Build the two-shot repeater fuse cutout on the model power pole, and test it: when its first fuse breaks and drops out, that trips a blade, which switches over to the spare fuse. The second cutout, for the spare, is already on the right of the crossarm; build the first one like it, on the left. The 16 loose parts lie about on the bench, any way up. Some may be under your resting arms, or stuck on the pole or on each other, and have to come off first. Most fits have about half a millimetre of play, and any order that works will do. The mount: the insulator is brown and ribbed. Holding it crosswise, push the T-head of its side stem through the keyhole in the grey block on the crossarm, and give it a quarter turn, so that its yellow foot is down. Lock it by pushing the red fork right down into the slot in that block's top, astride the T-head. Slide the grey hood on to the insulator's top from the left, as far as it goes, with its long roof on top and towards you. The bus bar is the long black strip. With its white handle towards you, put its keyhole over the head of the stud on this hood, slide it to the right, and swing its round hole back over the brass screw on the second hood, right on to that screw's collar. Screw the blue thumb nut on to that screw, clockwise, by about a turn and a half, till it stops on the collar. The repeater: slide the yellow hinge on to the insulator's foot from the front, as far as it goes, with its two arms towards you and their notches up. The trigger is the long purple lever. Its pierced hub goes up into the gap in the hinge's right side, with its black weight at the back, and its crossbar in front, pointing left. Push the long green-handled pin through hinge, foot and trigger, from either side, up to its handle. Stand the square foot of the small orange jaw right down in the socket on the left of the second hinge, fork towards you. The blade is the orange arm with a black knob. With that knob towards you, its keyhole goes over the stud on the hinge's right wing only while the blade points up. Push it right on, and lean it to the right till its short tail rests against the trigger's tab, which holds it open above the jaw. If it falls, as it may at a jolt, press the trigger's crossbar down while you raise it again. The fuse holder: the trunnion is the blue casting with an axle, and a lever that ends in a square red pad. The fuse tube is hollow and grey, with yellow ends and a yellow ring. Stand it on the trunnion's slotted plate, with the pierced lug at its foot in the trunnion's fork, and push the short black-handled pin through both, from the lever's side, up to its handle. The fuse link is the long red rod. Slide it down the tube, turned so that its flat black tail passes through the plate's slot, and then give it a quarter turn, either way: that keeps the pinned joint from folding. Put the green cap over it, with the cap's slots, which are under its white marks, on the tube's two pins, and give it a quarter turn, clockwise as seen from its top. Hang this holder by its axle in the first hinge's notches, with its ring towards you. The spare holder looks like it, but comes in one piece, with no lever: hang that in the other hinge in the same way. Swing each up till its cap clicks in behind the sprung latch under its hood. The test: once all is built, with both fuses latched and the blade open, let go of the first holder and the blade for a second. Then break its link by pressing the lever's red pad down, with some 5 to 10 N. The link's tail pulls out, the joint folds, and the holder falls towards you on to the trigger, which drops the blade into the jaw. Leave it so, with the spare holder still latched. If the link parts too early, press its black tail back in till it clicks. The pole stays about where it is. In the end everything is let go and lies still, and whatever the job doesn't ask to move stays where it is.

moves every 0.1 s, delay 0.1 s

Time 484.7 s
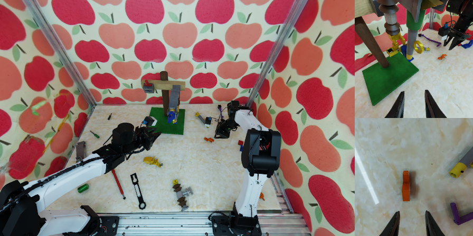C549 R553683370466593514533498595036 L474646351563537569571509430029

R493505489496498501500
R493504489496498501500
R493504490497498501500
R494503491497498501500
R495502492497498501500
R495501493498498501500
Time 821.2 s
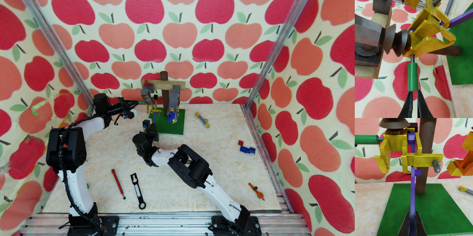C549 R462670380515504599599496485015 L440649404581513557499598478008

R500501499500500500524 L501497499
R500502499
R500503499
R500504499
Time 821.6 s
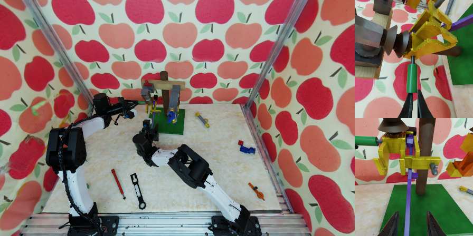C549 R462670380515503599599497485039 L440648404581513557499598479008

R500504499
R500504499
R500504499
R500504499
R500504499
R500504499
R500504499
R501504499
R501503500
R501503500
R501503500
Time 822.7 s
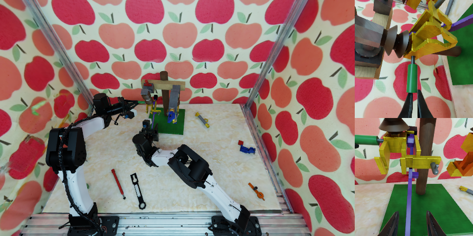C549 R461670380515504599599497485039 L440648404581513557499598479008

R501502500
R501502500
R501502500
R501502500
R501502500
hold
R501502500
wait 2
L498499500
L497499501
L501499500
L504499500
L505499499
L507499499
L510498499
L512498499
L514498499
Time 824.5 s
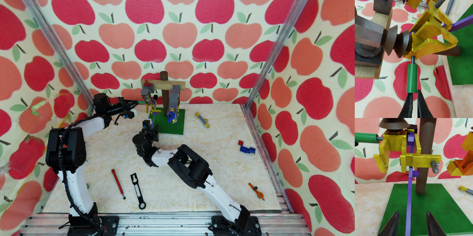C549 R462670380515504599599496485039 L440648404581514557499598478008

L514498498
L513497498
L512497498
L512497498
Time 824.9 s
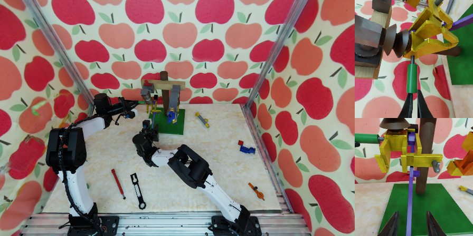C549 R462670380515504599599496485039 L440648404580514558499597477008

L512497498
L513497498
L513497498
L512497497
L512497497
